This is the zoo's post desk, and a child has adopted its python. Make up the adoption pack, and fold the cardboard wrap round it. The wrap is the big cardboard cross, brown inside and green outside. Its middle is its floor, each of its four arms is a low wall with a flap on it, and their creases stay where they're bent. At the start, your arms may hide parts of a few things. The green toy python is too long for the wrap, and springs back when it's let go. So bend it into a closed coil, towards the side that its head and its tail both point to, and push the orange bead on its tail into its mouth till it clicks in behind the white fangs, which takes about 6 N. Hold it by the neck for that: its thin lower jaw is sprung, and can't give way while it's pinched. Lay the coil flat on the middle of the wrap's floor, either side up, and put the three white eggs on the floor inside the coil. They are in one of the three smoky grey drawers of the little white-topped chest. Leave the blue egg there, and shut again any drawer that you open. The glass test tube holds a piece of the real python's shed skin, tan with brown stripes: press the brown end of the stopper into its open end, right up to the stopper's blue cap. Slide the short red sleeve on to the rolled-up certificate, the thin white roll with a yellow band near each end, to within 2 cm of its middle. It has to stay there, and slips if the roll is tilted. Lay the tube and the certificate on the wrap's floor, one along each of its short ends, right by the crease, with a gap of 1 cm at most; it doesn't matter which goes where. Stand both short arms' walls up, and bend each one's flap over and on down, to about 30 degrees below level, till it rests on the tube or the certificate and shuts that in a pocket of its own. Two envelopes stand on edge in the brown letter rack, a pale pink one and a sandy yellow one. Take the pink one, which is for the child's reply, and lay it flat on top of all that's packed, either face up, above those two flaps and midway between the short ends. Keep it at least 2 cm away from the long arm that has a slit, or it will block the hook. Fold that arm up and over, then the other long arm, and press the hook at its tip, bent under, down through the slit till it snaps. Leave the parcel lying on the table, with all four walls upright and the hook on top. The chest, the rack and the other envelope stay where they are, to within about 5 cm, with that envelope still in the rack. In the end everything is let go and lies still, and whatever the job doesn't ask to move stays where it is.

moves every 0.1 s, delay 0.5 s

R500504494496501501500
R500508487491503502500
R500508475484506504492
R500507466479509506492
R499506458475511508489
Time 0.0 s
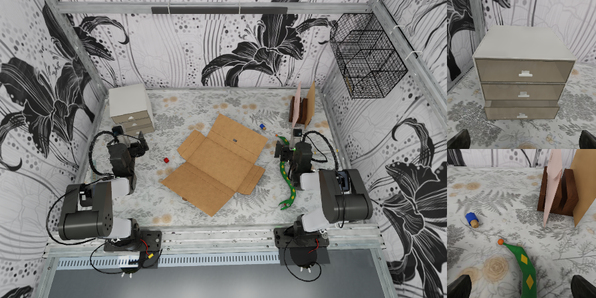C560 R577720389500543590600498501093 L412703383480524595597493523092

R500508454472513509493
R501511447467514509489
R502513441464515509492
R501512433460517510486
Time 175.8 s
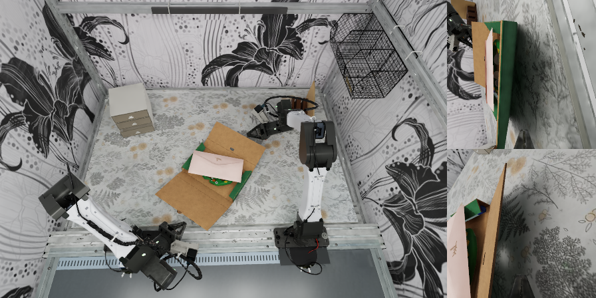C560 R533725400414550502538564567000 L475717300551550570483585451000

R496484504499499499500 L492492499501499501500
R490466511501497496500 L486481497
R484451515503496494500 L481472495
R476456508508490488500 L478466496500496501500
R473469498511485481500 L474465500500493502500
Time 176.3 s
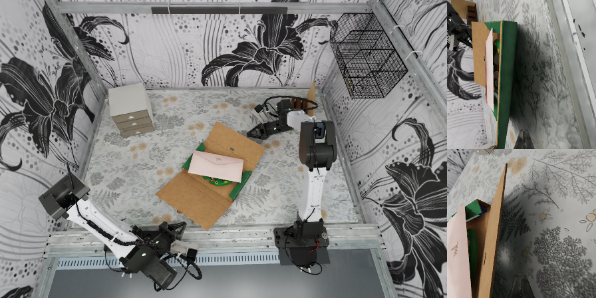C560 R533725400413550501538564567000 L475717300551550570483585451000

R476491480515480475500 L476473512496484501500
R480508467518478470500 L478481522493477500500
R490525453519478469500 L482489531488469498500
R498525447523478470500 L486494532485467496500
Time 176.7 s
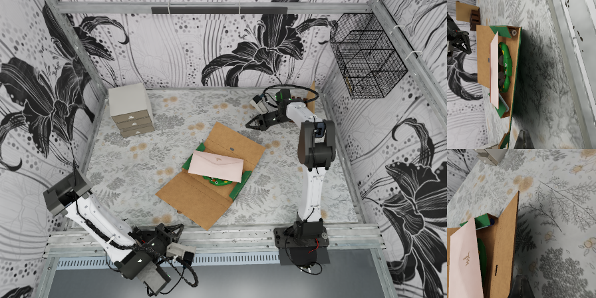C560 R530712406414551502537560571000 L473711296553551568484585450000

R505526448524481475500 L490497531482466495500
R507529457526483479500 L493499527481468495500
R508527472522488485500 L498501525480470494500
R507523485518491488500 L502502523479471493500
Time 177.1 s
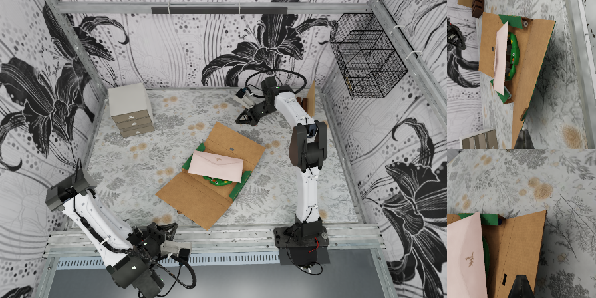C560 R519708401425566494529541587000 L469703297545554571495581442000

R505509500514495493500 L508504525479472492500
R504498506512498496500 L513505527479472491500
R504491508510500498500 L518508529478472491500
R504491505508500498500 L521510530478472490500
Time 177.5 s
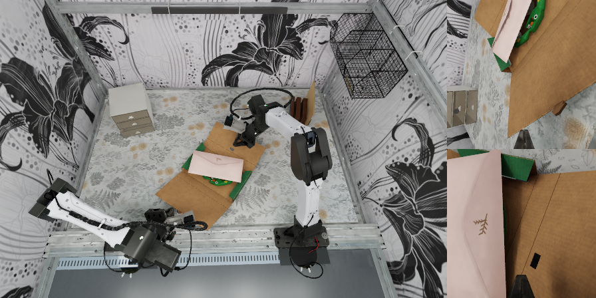C560 R518719379443582489516523596000 L465700309518564575530569434000

R504492503506500498500 L522509530478472488500
R504492502506500498500 L522507530479471487500
R503493501505501498500 L525511530482473487500
R502495501503500499500 L527518530484474488500
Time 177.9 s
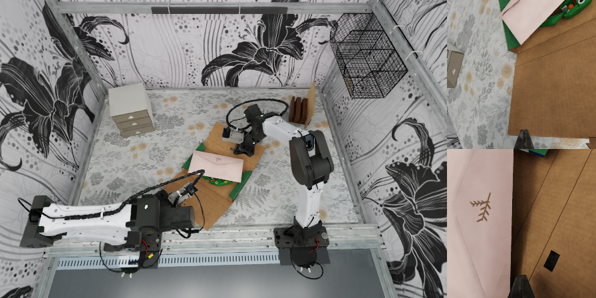C560 R519726376449586492511515598000 L463699319500574567559554440000

L529535524488482490500
R500502500 L532547521492489492500
R500502500 L528545512495495495500
R499502500 L522538508497498497500
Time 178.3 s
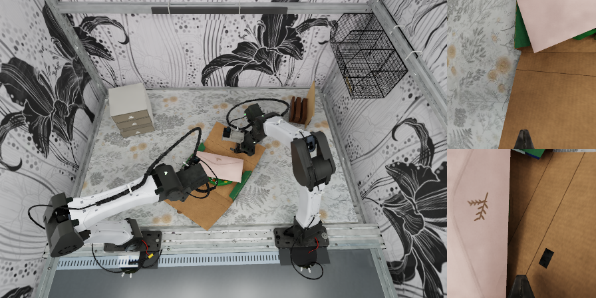C560 R520724377450586496511511599000 L467702334485588546584536459000

R499502499 L513524502498499498500
R499502500 L507514499
R500502500 L504509497
L501508495
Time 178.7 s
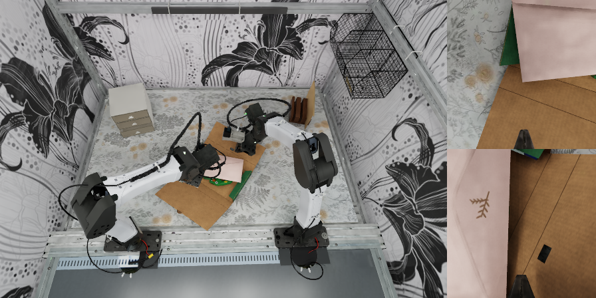C560 R520723377450587498511508599000 L473710343483593533592527472000

L500509494
L500509494
L499508495
L500505497
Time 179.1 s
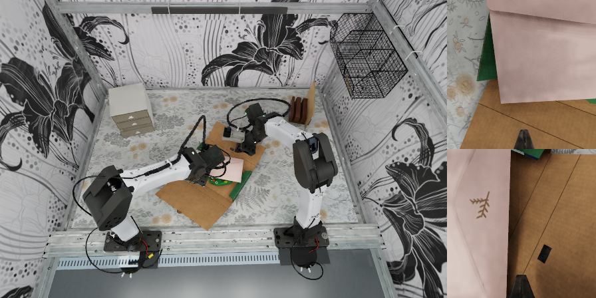C560 R520723377450587498511508599000 L478717346485593532593524474000

L500503498
hold
hold
hold
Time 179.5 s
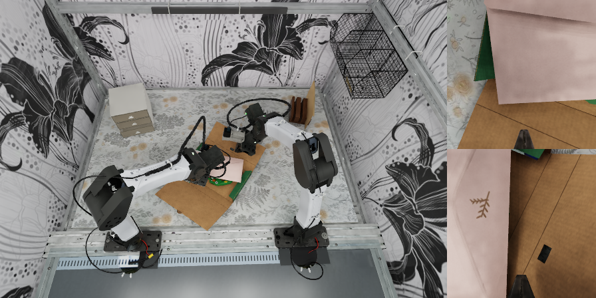C560 R520723377450587498511508599000 L478718346485594532594524474000

hold
hold
R497501501 L500503501
R496504501501501501500 L500505502
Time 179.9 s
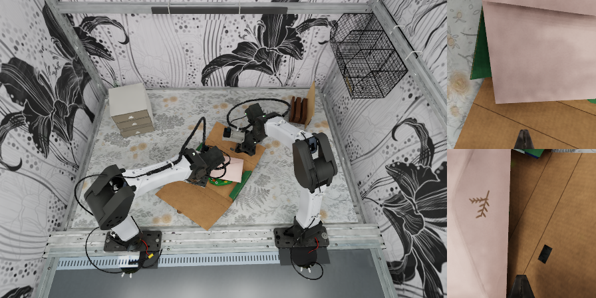C560 R520723377450587498511509599000 L478719345485594530594524474000

R494509500 L499510503
R492513498 L499513504
R493517492 L500513506
R495519489 L502512508
R500515487 L502509509
R502510486 L500508509
R505506485 L497507508
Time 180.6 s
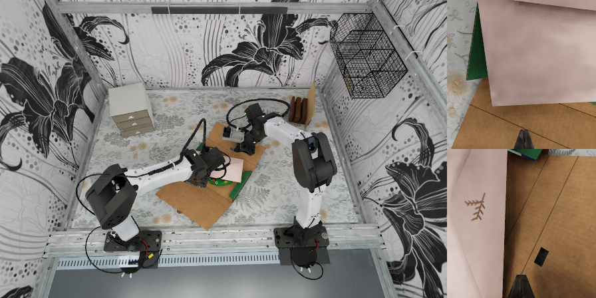C560 R520724378450587499511507599000 L478721345484594530593524474000

R506500485 L497506508
R505494485 L496506507
R504491485 L497506507
R503491485 L496506506
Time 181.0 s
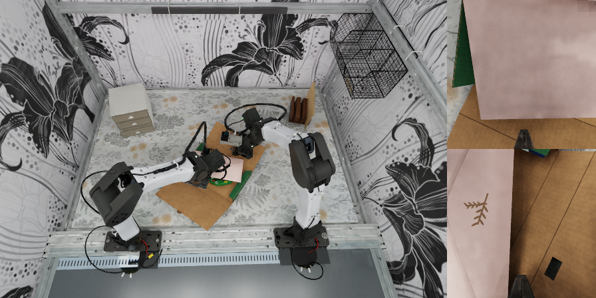C560 R518729375450586498510508599000 L479726346484594530593524474000

R502491484 L496505506
R501492484 L495503507
R501493484 L495502507
R501493484 L495501507
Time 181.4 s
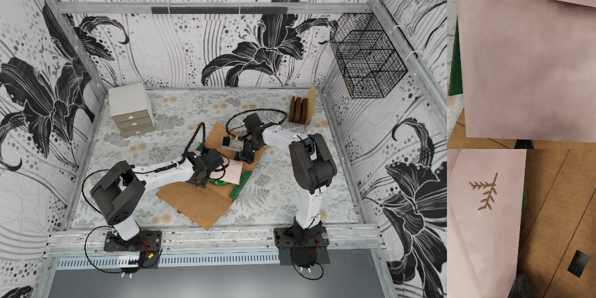C560 R520731371450587496510510599000 L478728347484594530594524474000

R502494484 L496501506
R502495484 L496500506
R503495485 L496500507
R503495487 L496500506
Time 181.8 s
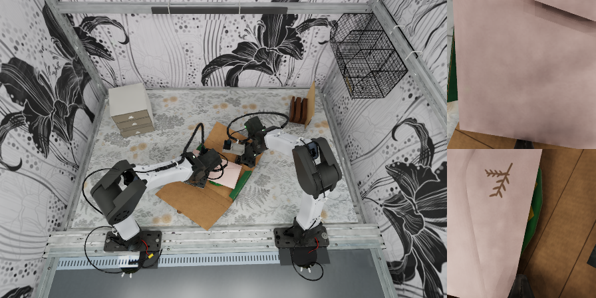C560 R521731366450587497510510599000 L476730348484594530594524474000

R503495490 L496500505
R502496494 L497500504
R502496496 L498500503
R502497497 L499499503
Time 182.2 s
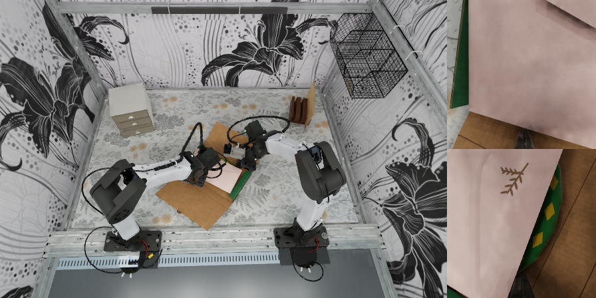C560 R521730361450586496510510599000 L475730349485594530594524474000

R503497497 L499499503
R503496497 L499499503
R503496497 L499499503
R502496498 L500499502
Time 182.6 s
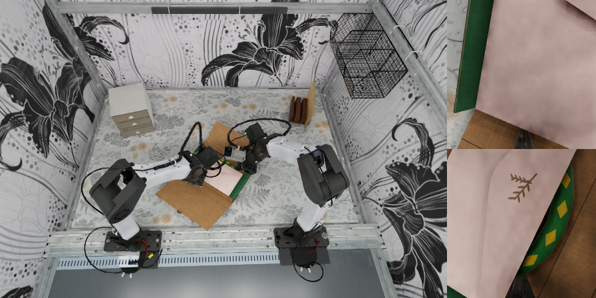C560 R521730359449586496510510599000 L474730350485594530594524474000

R501498500
hold
hold
hold
